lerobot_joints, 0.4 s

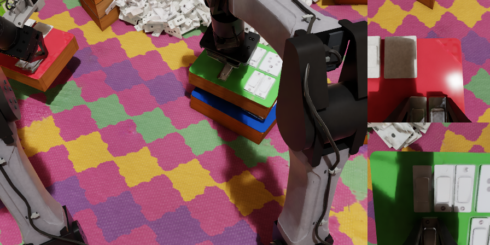R joints 19 108 95 -63 15 46, 399 -99 140, 27 -16 -95, -49 -87 1, 21. L joints 26 112 94 -52 22 44, 430 337 134, 43 -19 -88, -38 -93 1, 46. Camera -124 -3 710, 54 1 -84, 1 -100 0
{"right_j1.pos": 19.3, "right_j2.pos": 108.5, "right_j3.pos": 94.6, "right_j4.pos": -63.0, "right_j5.pos": 14.6, "right_j6.pos": 46.4, "right_grip.pos": 22, "left_j1.pos": 25.9, "left_j2.pos": 112.0, "left_j3.pos": 94.3, "left_j4.pos": -52.2, "left_j5.pos": 21.6, "left_j6.pos": 43.6, "left_grip.pos": 50}

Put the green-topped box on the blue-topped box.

{"right_j1.pos": 18.6, "right_j2.pos": 108.4, "right_j3.pos": 90.4, "right_j4.pos": -59.6, "right_j5.pos": 15.1, "right_j6.pos": 47.2, "right_grip.pos": 0, "left_j1.pos": 25.9, "left_j2.pos": 112.0, "left_j3.pos": 94.3, "left_j4.pos": -52.2, "left_j5.pos": 21.6, "left_j6.pos": 43.6, "left_grip.pos": 1}
